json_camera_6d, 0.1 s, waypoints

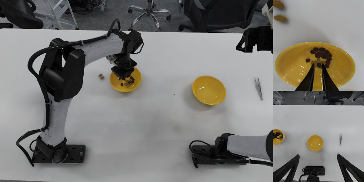R 364 -134 510, 0 -1 100, 100 1 0, 92. L -53 -67 799, 0 45 90, 69 -65 32, 16. Camera 715, -1 -46 -89
{"right": {"position": [0.364, -0.134, 0.510], "rotation": [0.011, -1.000, -0.012, 1.000, 0.011, 0.002], "gripper": 0.092}, "left": {"position": [-0.053, -0.067, 0.799], "rotation": [-0.727, -0.613, 0.308, 0.686, -0.653, 0.321], "gripper": 0.016}}

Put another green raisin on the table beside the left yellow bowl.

{"right": {"position": [0.364, -0.134, 0.510], "rotation": [0.011, -1.000, -0.013, 1.000, 0.011, 0.002], "gripper": 0.092}, "left": {"position": [-0.053, -0.064, 0.806], "rotation": [-0.729, -0.611, 0.308, 0.685, -0.651, 0.328], "gripper": 0.015}}
